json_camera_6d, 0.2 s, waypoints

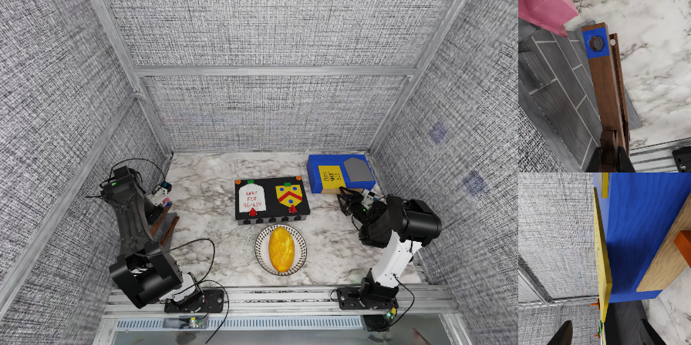R 363 91 948, -42 -62 66, 5 72 70, 52. L -372 164 759, -10 52 85, 91 40 -13, 13. Camera 889, 0 -63 -77
{"right": {"position": [0.363, 0.091, 0.948], "rotation": [0.905, -0.325, 0.273, 0.047, 0.716, 0.697], "gripper": 0.052}, "left": {"position": [-0.372, 0.164, 0.759], "rotation": [0.409, -0.758, 0.508, 0.907, 0.400, -0.133], "gripper": 0.013}}

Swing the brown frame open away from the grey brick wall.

{"right": {"position": [0.363, 0.091, 0.948], "rotation": [0.905, -0.326, 0.272, 0.047, 0.715, 0.698], "gripper": 0.052}, "left": {"position": [-0.347, 0.174, 0.748], "rotation": [0.631, -0.631, 0.451, 0.770, 0.579, -0.268], "gripper": 0.013}}
